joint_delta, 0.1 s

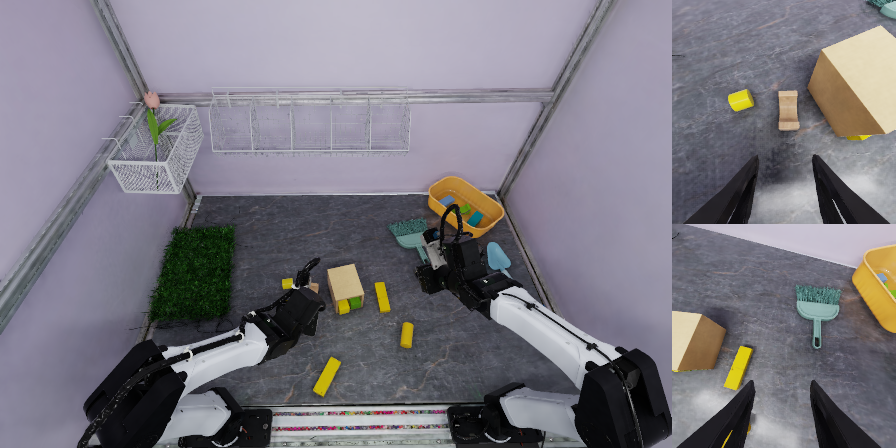R joints 21 72 46 -19 0 0, 334 -182 138, 66 24 -72, 34 -94 0, 55. L joints -43 73 30 -10 -23 -24, 263 141 65, 67 -11 -74, -20 -98 -4, 53. Camera -126 59 878, 64 -1 -77, -1 -100 0

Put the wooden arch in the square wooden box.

R500500500500500500501 L499494503510501499502
